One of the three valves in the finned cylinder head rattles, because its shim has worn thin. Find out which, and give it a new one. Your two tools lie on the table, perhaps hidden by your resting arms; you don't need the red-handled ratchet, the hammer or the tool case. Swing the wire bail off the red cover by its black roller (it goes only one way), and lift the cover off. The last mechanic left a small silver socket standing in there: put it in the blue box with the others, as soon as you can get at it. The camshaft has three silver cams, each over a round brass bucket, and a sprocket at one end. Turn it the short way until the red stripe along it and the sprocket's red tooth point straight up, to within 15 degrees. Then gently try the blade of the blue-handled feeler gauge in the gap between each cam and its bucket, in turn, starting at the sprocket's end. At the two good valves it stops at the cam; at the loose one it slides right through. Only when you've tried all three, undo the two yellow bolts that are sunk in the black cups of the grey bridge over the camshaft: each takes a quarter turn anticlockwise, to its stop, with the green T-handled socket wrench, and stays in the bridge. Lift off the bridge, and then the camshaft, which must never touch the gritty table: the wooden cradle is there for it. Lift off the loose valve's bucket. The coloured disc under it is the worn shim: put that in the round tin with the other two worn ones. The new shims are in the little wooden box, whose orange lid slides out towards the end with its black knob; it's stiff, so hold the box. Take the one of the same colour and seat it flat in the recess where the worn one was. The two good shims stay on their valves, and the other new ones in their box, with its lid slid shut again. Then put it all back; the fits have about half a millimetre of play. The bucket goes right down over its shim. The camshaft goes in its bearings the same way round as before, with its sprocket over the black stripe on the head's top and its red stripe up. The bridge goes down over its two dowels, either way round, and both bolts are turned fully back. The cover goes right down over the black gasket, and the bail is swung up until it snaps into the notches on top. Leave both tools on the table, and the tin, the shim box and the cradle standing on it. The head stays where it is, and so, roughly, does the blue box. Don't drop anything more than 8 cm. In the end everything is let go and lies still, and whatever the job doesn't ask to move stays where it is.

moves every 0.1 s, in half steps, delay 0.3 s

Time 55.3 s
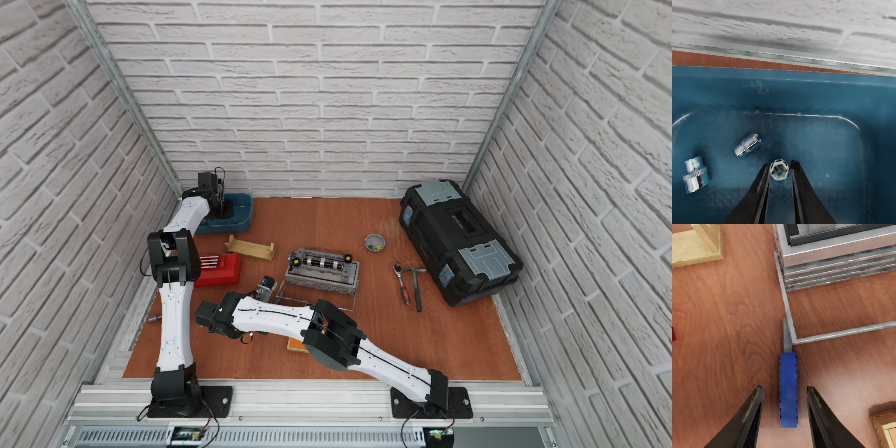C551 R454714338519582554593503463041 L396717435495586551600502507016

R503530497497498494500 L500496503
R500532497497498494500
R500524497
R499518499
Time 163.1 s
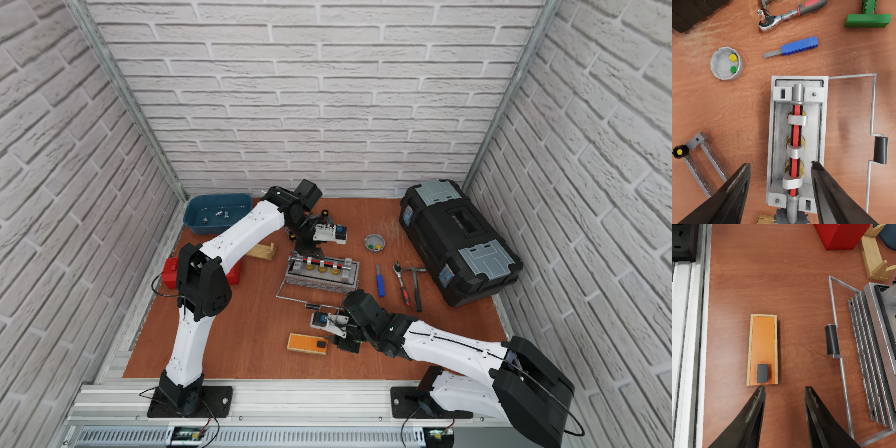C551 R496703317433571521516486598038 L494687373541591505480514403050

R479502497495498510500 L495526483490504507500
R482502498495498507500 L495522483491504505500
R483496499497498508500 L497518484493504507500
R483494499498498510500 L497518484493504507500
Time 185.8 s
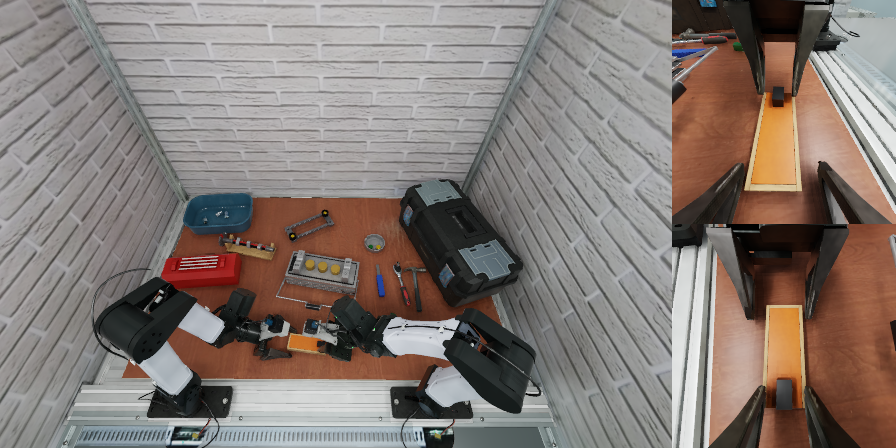C551 R492715313436576510513498599037 L474720315588546488486503401062

hold
hold
hold
hold
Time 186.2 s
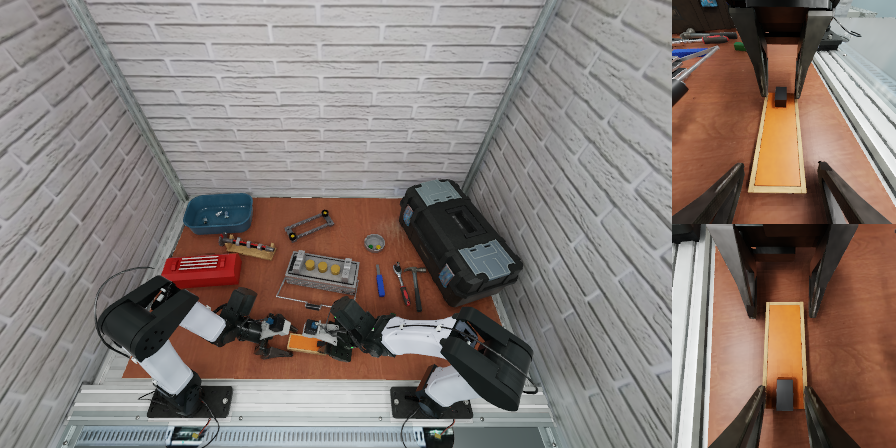C551 R493716313437577509513499599037 L474720316588546488486503401062

R500502500499500501494 L500500500500500500494
R500500500499500501494 L500500500500500500494
R500500500500500500488 L500500500500500500488
R501500499499500499488 L500500500500500500488
R501500499499500499488 L500500500500500500488
R503500500499500499488 L500500500500500500488
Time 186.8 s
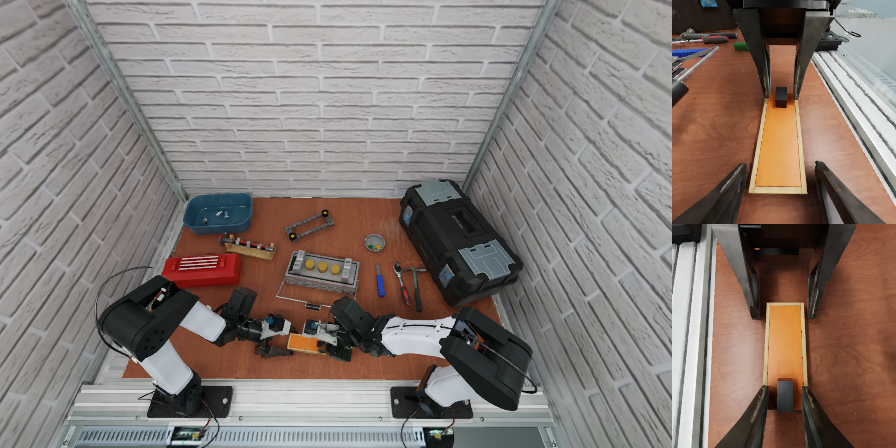C551 R492716313436577509513499599028 L474720316588546488485503401053

R501500499499500499490 L500500500500500500488
R501502499499500499492 L500500500500500500494
R501502499499500499495 L500500500500500500494
R501502499499500499495 L500500500500500500494
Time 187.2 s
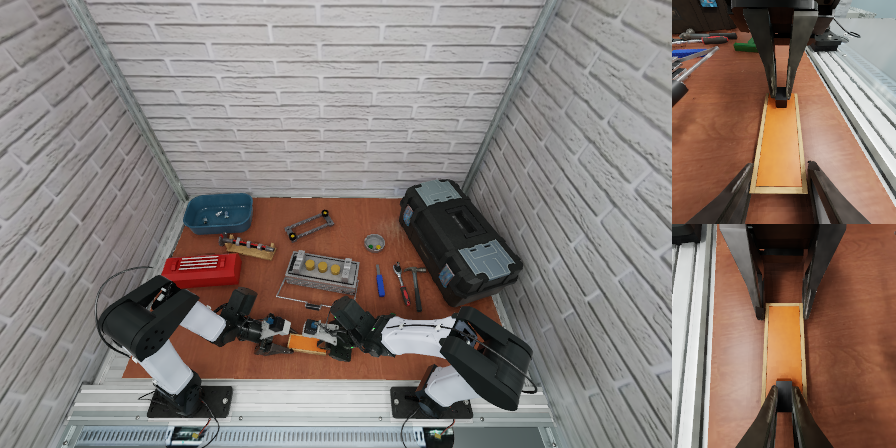C551 R492716313436577509513499599014 L474720316588546488485503401044

R501502499500500500504 L500500500500500500504
hold
hold
hold
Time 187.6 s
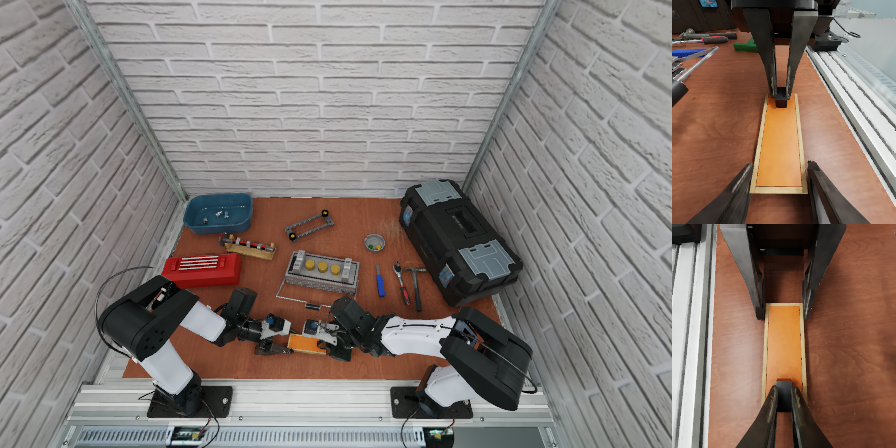C551 R492716313436577509513499599014 L474720316588546488485503401044

R522504494499498499500
R542506489497496497500
R554504489499498499500
R563504489500502500500
R562504488 L497502497
R562504488 L497502497
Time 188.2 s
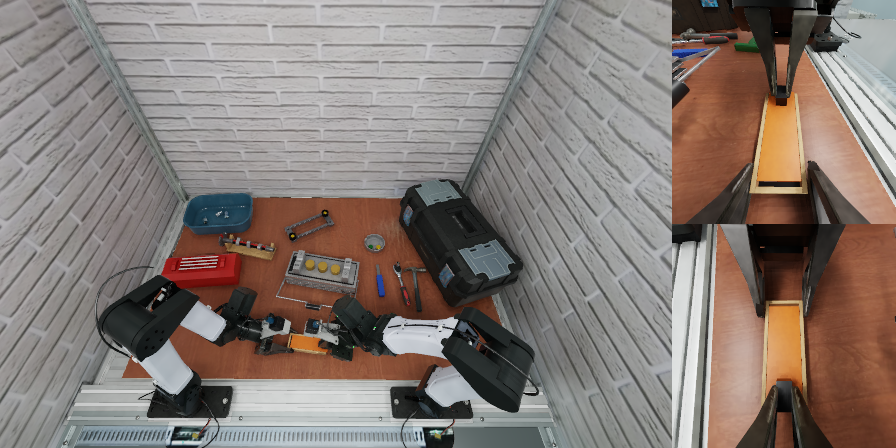C551 R494715313436577509513499599014 L474720316588546488486502401044

R562504488 L497502497
R562504488 L497502497
R559504487 L497504497
R552506489 L497504497
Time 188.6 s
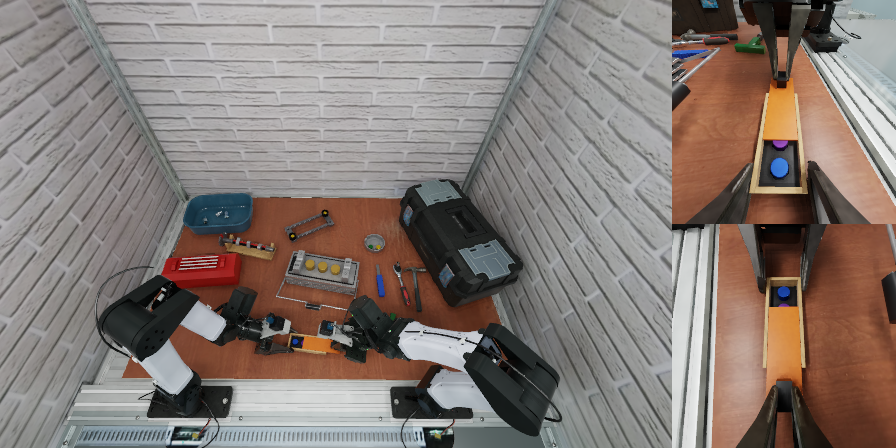C551 R503715312436576509513499599014 L474720316588545488485503401044

R543506488 L497504497
R529506490 L496504496
R526506490 L497504494
R523506490 L497504494
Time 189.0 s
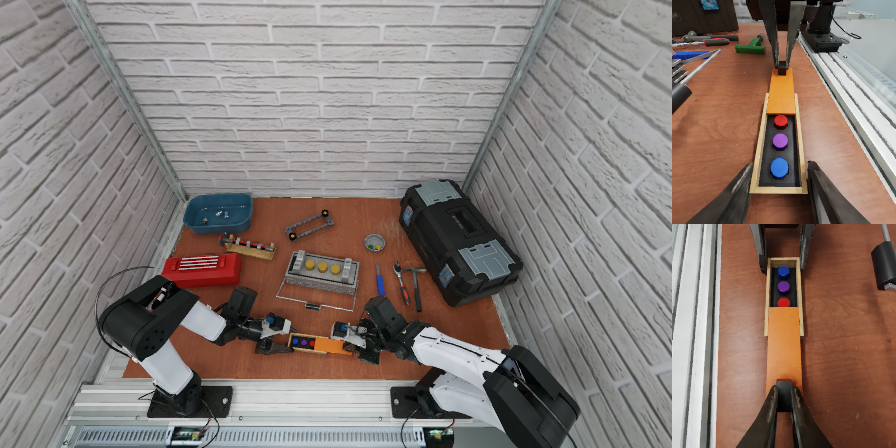C551 R511715312436576510513499599014 L474719316588545488485503401044

R526506490 L499504496
R526506490 L499504496
R525506491 L499502499
R522506491 L497504497
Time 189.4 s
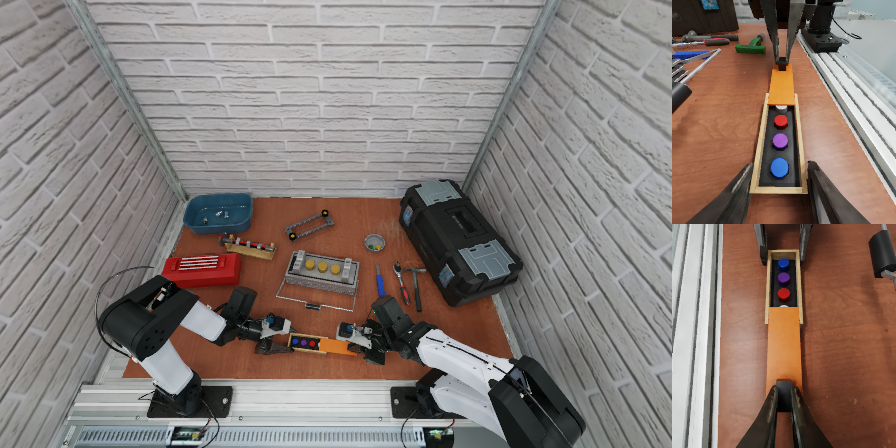C551 R515715311436576509513499599014 L474719316589545488485503401044

R517506492 L499502499
R512506492
R509506495
R507506493
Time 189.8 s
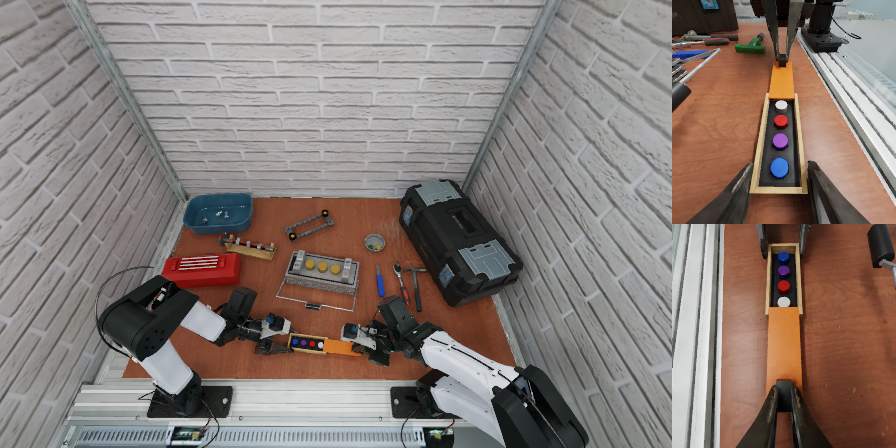C551 R517715311436576509513499599014 L474720316588545488485503401044

R507506493
R506506495
R504506496
R504504499
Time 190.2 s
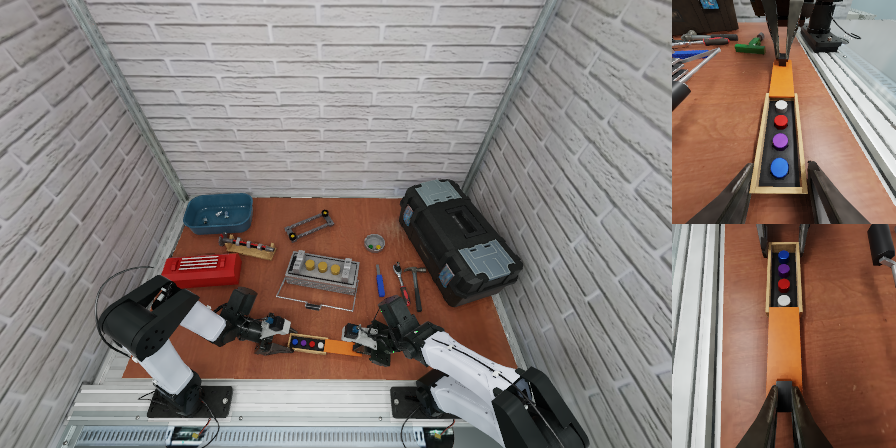C551 R517715310436576509513499599014 L474720316588545488485503401044

R504504499
hold
hold
hold
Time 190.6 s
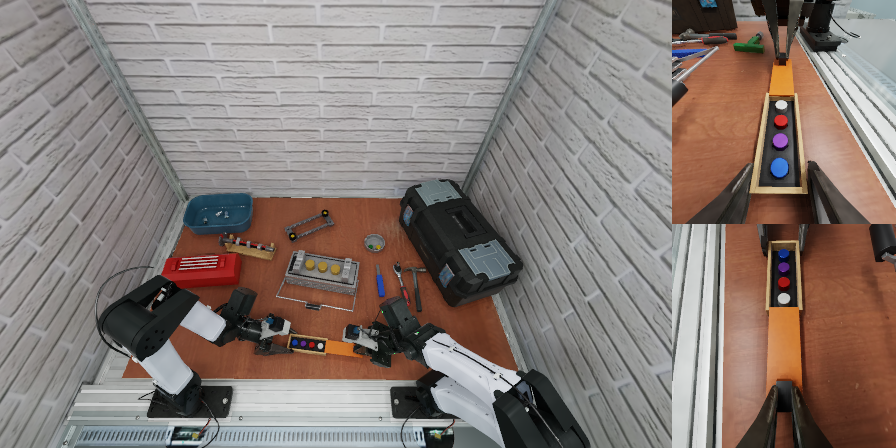C551 R518715310436576509514500599014 L474720315588545488485502401044

R501502499500500497521 L501500501501500501521
R501502499500500497521 L501500501500500500521
R501502499500500497514 L501498504499498501513
L502496509
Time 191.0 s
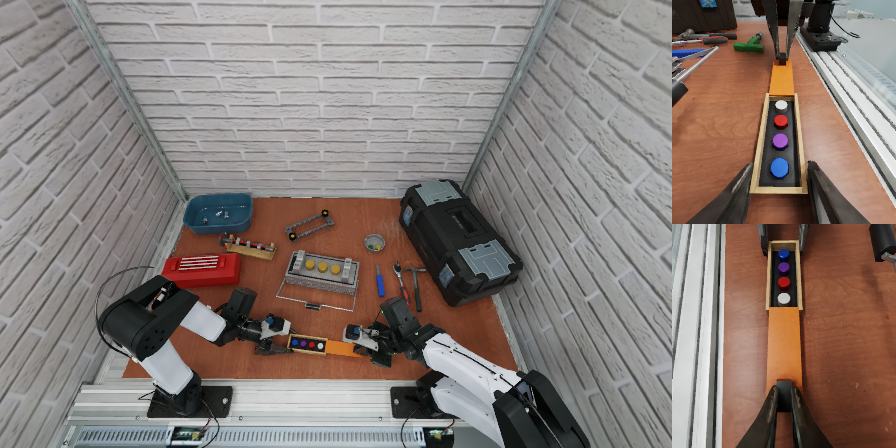C551 R518715310436576509514500599020 L474720315588546488485503401051

L504496507
L504494507
R501496499 L497488508
R504494496497498500500 L490482509
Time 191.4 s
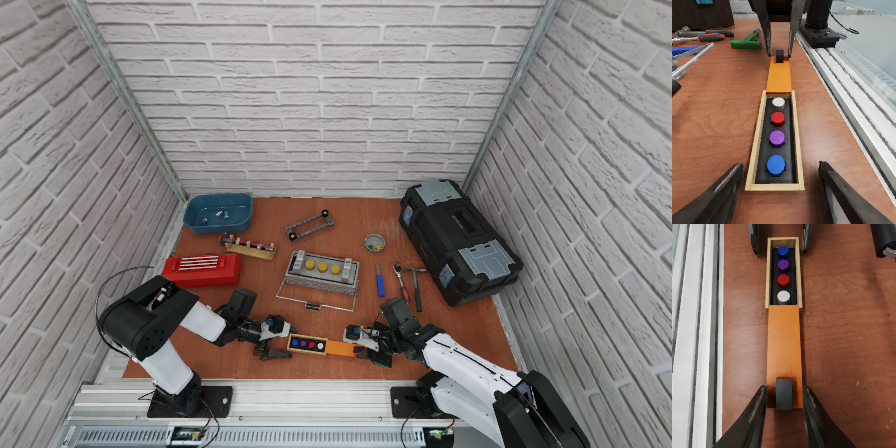C551 R518716310436577509514500599034 L473721315588547487484503401064

R505490493 L477472510
R505488493 L468464510
R504482496499496501500 L477462507504502496500
R504476499 L490464498506504495500
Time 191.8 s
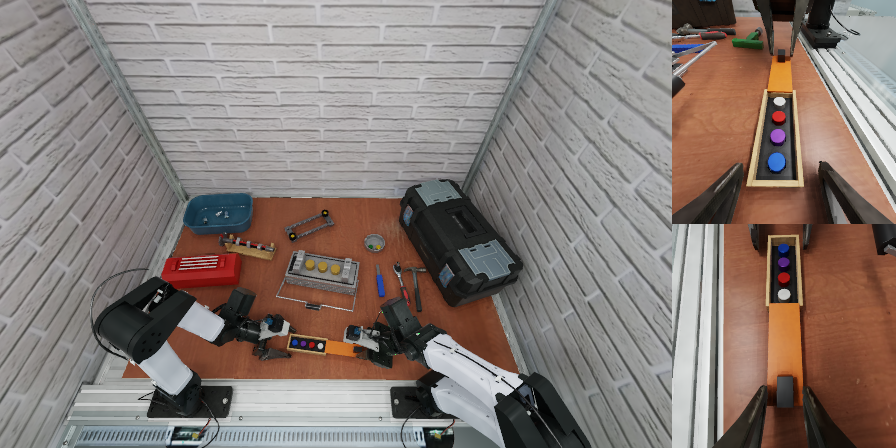C551 R519716309438578509514501599034 L472719316587547489487502401064

R503470500 L506450503515506489500
R499466501501496504500 L516430518525506486500
R496470501500496506500 L516440518523506487500
R496472504500496506500 L521438532519504491500
